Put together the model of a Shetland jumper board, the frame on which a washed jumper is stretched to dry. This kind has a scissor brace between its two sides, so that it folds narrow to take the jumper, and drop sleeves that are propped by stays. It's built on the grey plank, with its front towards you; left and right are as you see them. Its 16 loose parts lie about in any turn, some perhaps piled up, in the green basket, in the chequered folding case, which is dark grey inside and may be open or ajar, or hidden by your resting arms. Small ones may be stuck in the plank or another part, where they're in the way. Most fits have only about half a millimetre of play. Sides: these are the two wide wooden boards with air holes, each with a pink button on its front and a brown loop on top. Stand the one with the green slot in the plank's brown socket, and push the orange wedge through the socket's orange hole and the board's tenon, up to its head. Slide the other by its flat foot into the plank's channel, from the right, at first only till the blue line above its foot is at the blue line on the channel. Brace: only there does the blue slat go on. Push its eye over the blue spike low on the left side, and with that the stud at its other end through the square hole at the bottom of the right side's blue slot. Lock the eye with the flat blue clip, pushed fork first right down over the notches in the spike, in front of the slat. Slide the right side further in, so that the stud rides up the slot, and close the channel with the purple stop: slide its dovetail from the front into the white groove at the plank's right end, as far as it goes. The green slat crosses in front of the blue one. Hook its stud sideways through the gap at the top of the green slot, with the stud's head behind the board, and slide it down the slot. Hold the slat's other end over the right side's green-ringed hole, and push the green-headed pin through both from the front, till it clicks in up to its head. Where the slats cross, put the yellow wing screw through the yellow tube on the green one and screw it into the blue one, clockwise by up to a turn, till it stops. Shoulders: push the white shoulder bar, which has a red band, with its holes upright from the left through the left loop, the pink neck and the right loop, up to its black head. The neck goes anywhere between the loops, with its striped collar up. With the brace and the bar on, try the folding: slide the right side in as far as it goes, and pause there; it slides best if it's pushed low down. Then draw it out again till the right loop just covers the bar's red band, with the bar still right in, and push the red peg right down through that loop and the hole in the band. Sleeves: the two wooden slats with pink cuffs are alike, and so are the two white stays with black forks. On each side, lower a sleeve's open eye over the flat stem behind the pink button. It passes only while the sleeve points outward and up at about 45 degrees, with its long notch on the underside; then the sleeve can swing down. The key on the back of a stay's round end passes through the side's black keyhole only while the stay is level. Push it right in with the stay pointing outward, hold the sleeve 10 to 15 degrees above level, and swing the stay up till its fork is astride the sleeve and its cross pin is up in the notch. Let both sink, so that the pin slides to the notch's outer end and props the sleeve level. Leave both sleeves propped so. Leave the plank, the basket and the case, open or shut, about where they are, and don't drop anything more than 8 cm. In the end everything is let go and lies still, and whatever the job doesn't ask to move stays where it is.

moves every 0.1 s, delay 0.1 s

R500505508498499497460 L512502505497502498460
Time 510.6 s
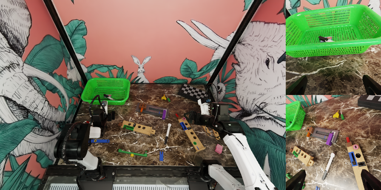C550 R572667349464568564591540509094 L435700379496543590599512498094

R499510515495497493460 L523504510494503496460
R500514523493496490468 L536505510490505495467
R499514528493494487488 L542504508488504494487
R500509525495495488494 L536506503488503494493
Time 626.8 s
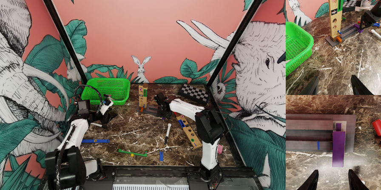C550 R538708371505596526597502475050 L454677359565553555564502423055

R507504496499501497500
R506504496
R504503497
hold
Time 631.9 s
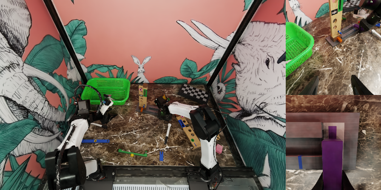C550 R541719373507596527596500473022 L454677359565552555564502423055

R495499479
R495500475
R494500473497500501490
R494500470496499501490
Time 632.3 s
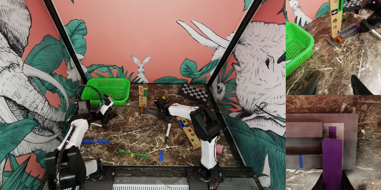C550 R541719373508595531596501472022 L454677359565552555564502423055

R494500470495499500490
R494499470495498500490
R494499470495498500490
R495499472495498501490
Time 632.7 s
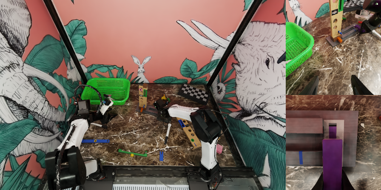C550 R540719369510595531596500472022 L454677359565552555564502423055

R495499475496498502490
R496499475496498502490
R495499474496498502490
R495500474496498501490
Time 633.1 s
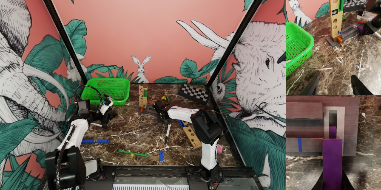C550 R539719366509595531596500472022 L454677359565552555564502423055

R496500478496499501490
R496500478497499502490
R496500477496498502490
R497500477496498501490
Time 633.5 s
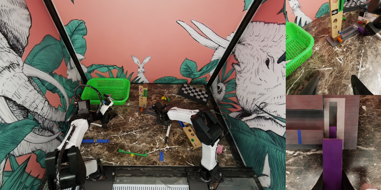C550 R538719364509595530596500471022 L454677359565552555564502423055

R497500477496498501490
R496500476497498501490
R496500477497498502490
R497500480496498502490
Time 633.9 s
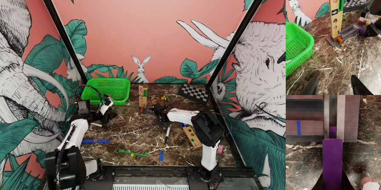C550 R538719362509595530596499472022 L454677359565552555564502423055

R498500484496498502490
R498500485497498502490
R498500485497498502490
R498500485497498502490
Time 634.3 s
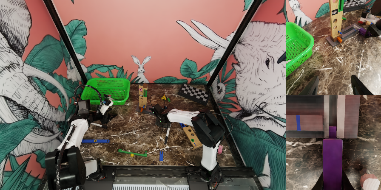C550 R537719360509595530596500472022 L454677359565552555564502423055

R499500487496499501490
R499500492497500501490
R500500497
hold
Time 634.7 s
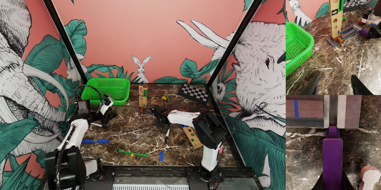C550 R536719357507596527596500474022 L454677359565552555564502423055

R502499502
R503499502
R502499502
R502499502
R502499502
R502499502
R502499502
R502499502
R499498494
R496498487500500500490
R494495482
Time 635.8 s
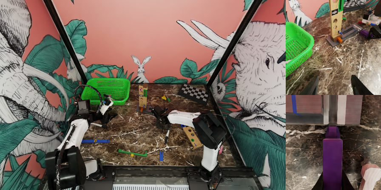C550 R536719355507596526596501473022 L454677359565552555564502423055

R492491481
R489486480501497500490
R486481480502495501490
R477477481503491501490
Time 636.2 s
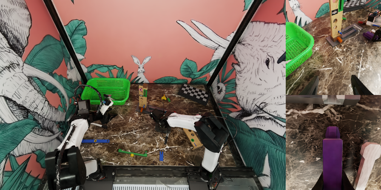C550 R535717348507597524597499475022 L454677359565552555564502423055

R470475482503488501490
R465476484503487500490
R461475487504487501490
R470479496505491502490
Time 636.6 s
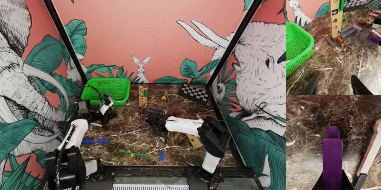C550 R527712339505597524599498487022 L454677359565553555564502423055

R476491497504492501490
R480501498504492500490
R482509500504493500490
R484514503504494500490
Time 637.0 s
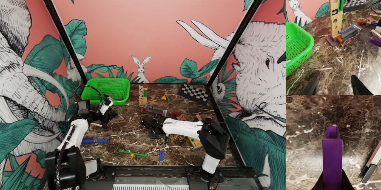C550 R521710335502597525600499495022 L454677359565553555564502423055

R489515507504496500490
R493517508504497499490
R494515508504498500490
R493515508504498500490
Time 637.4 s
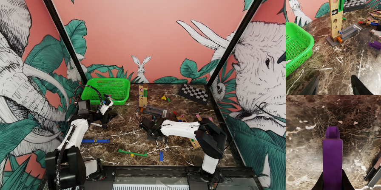C550 R519713335501597525600499498022 L454677359565553555564502423055

R494512508504498500490
R493511508504498500490
R494511508504498499490
R494513508503498499490
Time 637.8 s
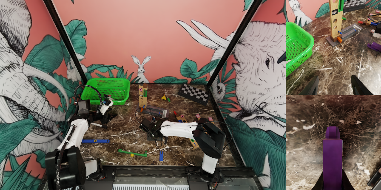C550 R519716335501597526600500498022 L454677359565553555564502423055

R495513507503498499490
R495511507503498499490
R495508507503498499490
R494506507504498499490
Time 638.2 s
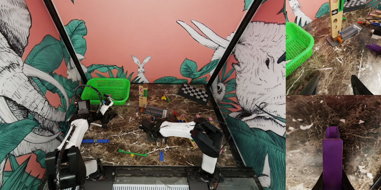C550 R519718335501597526600499498022 L454677359565553555564502423055

R495505507503498499490
R495505507503498499490
R495505507503498499490
R495503506503498500490
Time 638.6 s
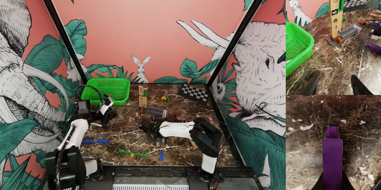C550 R519719335501596527600499498022 L454677359565553555564502423055

R496502504
R497502502
R498501500
R498501500
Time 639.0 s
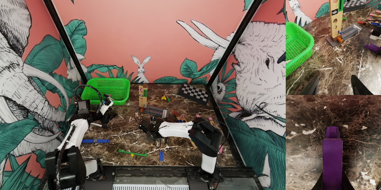C550 R518719337501596529600499499022 L454677359565553555564502423055

hold
hold
R499501498
R500500498
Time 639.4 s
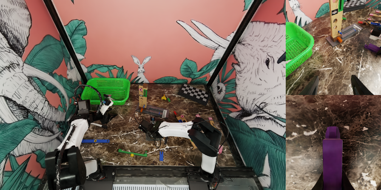C550 R518719337501595530600499499022 L454677359565553555564502423055

R500500498
hold
R500500499499500500514
R500500499499500500513
R500500499499500500512
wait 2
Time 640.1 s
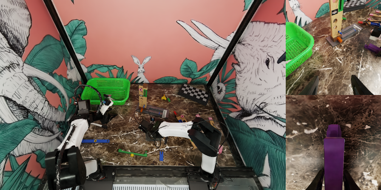C550 R517720336501596528600499500034 L454677359565553555564502423055

hold
R500491499
R501482498502501500500
R500476496
R500470495
R499464495503501502500
R500461497504502502500
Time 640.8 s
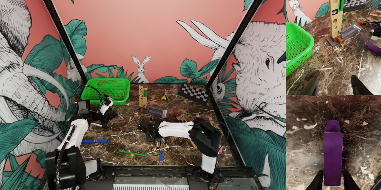C550 R518717335502596526600497501034 L454677359565553555564502423055

R503463506504503502518
R506468513505504501518
R511472524506505501510
R515473534507506501500
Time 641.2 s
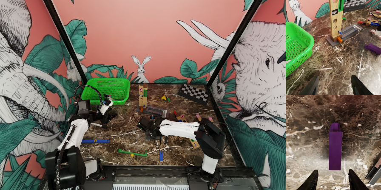C550 R517710335501596527600499500051 L454677359565553555564502423055

R518474544509507501500
R518474548510507501500
R517477546511505501500
R517481547511504500500
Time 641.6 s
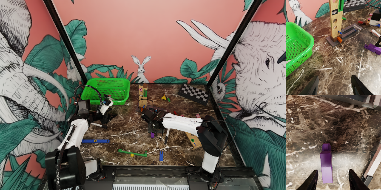C550 R523706348503595531600500491052 L454677359565553555564502423055

R518484547511504499500
R516485551512504500500
R512489541510503499500
R513491541510503499500
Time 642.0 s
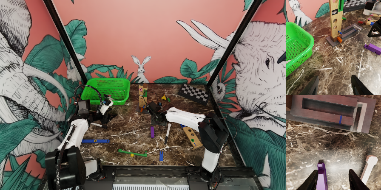C550 R527704359503593536599501487052 L454677359565553555564502423055

R513491543510503499500
R515490549511504499500
R514489543511504499500
R513489543511504498500
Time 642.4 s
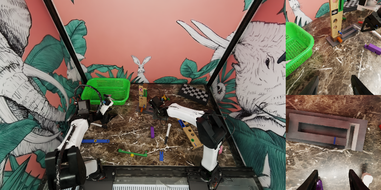C550 R532704372505591541599502483052 L454677359565553555564502423055

R513489544511503498500
R513489551511504498500
R513490543510504498500
R514491543510504497500
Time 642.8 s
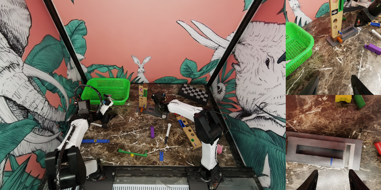C550 R535704382506589545598502481052 L454677359565553555564502423055

R514491544510504497500
R514491550511504497500
R513491541510504497500
R515493540509504497500
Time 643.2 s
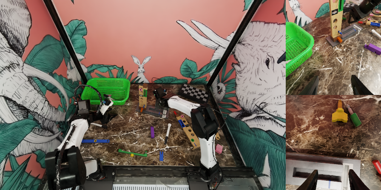C550 R538704394509587549598502479052 L454677359565553555564502423055

R514495539509504497500
R513495541509504497500
R514498537508504497500
R513498531508504497500
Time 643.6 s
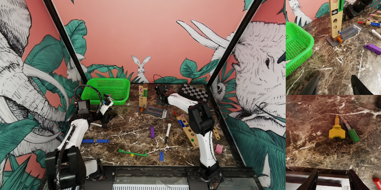C550 R541706404511584552597501477052 L454677359565553555564502423055

R510497526507503497500
R508496523507503498500
R507494521507503498500
R508494518506503498500
